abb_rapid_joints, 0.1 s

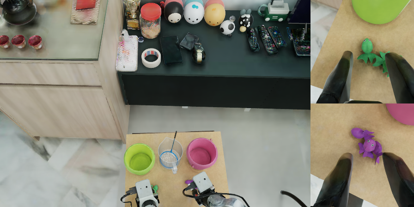R joints -30 -55 36 -22 76 44 -33, 253 -114 231, 53 26 -81, 42 -91 -2, 32. L joints -19 16 -36 -17 -61 22 75, 259 85 225, 65 17 -74, 23 -97 -1, 37. Camera 59 32 1295, 46 -1 -89, -5 -100 -2
T_ROB_R: MoveAbsJ [-29.7,-55.2,36.5,-22.2,76.3,43.8,-33.2], vmax, fine, tool0;
T_ROB_R: g_MoveTo 32.3;
T_ROB_L: MoveAbsJ [-18.8,16.0,-36.2,-16.7,-60.7,22.0,75.3], vmax, fine, tool0;
T_ROB_L: g_MoveTo 37.3;

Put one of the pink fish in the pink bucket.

T_ROB_R: MoveAbsJ [-32.6,-60.0,39.6,-19.2,66.9,42.6,-15.8], vmax, fine, tool0;
T_ROB_R: g_MoveTo 31.2;
T_ROB_L: MoveAbsJ [-18.8,16.0,-36.2,-16.6,-60.7,22.0,75.3], vmax, fine, tool0;
T_ROB_L: g_MoveTo 37.9;
